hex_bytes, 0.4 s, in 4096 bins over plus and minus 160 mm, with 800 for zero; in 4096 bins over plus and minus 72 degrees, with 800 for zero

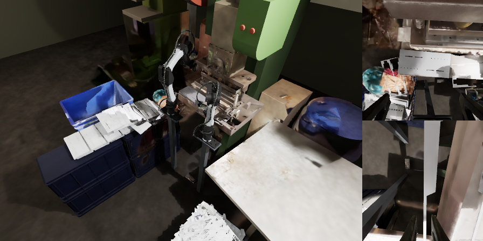R 224 1163 1189, -11 99 10, 66 0 75, 20. L 78 852 1452, 34 88 33, 71 -1 -70, 93. Camera 1170, 0 71 70, 100 0 0

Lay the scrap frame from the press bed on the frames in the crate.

80B8017FE7FE80A802FFF800800800800800800000
